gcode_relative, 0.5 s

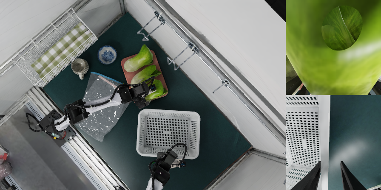R 346 -240 96, 22 -3 -98, -68 -72 -13, 47. L 494 98 45, 31 -28 -91, -32 -93 18, 93. Camera 420 9 1398, 6 8 -100, 74 -67 -1

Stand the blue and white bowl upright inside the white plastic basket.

T1 G91 G1 X-15.8 Y14.2 Z35.8 A-2.4 B-5.6 C10.3 S46.6
T2 G91 G1 X-15.5 Y31.5 Z52.1 A-2.1 B-4.7 C6.9 S93.4
